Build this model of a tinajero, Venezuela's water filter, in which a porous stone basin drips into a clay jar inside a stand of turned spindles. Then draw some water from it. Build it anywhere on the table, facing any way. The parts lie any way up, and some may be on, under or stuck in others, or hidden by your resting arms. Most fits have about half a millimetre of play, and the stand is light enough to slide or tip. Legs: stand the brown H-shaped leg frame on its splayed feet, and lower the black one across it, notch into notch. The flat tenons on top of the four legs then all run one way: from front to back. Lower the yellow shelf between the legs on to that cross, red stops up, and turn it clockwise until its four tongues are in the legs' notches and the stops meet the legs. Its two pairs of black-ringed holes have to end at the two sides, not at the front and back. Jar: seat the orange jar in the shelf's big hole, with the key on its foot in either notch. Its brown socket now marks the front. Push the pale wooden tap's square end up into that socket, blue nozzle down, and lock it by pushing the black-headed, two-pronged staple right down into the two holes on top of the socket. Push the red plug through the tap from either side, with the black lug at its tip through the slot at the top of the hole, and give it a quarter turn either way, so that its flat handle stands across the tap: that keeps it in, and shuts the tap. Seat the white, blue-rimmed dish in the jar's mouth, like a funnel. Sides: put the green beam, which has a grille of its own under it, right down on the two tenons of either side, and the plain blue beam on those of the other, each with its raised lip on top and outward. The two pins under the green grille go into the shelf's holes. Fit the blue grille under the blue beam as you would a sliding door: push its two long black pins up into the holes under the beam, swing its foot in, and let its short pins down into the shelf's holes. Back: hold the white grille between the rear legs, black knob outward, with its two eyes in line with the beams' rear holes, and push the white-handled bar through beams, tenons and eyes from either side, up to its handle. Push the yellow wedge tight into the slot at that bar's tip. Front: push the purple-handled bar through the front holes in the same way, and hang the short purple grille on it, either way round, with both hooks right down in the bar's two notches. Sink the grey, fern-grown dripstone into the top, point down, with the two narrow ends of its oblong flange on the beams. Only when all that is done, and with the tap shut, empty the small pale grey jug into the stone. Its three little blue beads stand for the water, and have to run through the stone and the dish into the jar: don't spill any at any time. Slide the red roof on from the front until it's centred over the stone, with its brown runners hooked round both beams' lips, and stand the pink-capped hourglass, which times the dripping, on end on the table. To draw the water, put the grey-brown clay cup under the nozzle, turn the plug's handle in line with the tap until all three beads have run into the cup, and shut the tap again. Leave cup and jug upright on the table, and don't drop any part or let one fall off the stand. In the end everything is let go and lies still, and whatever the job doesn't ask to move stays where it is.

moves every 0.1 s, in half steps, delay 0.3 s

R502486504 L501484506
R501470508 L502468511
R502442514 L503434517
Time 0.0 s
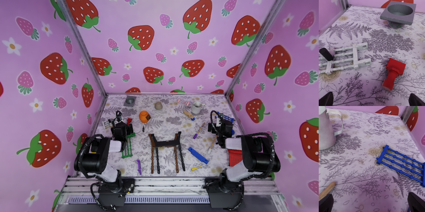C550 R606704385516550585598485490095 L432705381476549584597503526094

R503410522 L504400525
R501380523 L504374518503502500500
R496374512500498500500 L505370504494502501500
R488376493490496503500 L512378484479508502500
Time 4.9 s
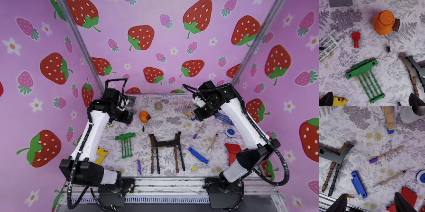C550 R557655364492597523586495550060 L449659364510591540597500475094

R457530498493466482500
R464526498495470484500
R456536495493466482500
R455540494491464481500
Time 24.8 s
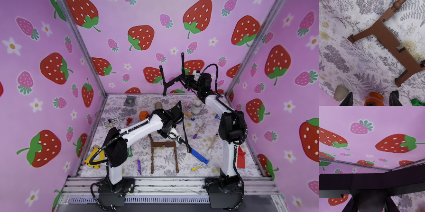C550 R536641439427504568517598514032 L515686354507596526426523436045

L524560458501550526500
L520560455501548526500
L516560457499546524500
L510558463501542523500
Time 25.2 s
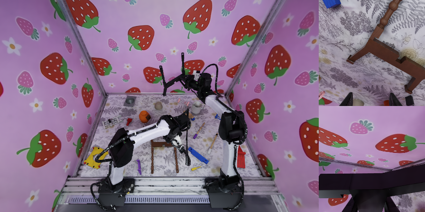C550 R536641439427504568517598514032 L522692348505596527411516458045

L503550470500534520500
L496544475499528519500
L494540478498524516500
L491538481498520516500
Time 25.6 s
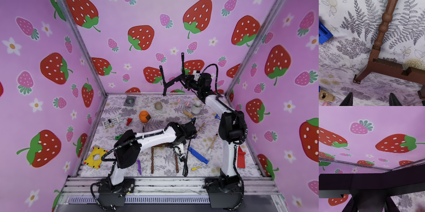C550 R536641439427504568517598514032 L527699342503596527403509479045

L489536482498518516500
L486532485498512513500
L483532485498510513500
L482534487496508512500
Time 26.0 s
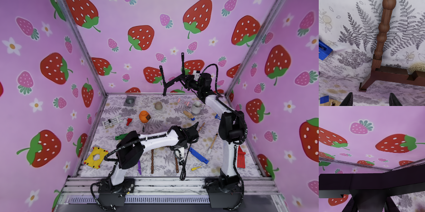C550 R536641439427504568517598514032 L530701340503596528401506489045

L483536485497510515500
L483538485495510514500
L482532487496506512500
L480526490497504510500
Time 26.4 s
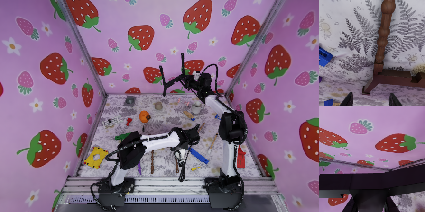C550 R536642439427504568517598513032 L530703339503596528400505494045

L479522492496502509500
L479522492496502509500
L478520489496502509500
L477520491494502511500
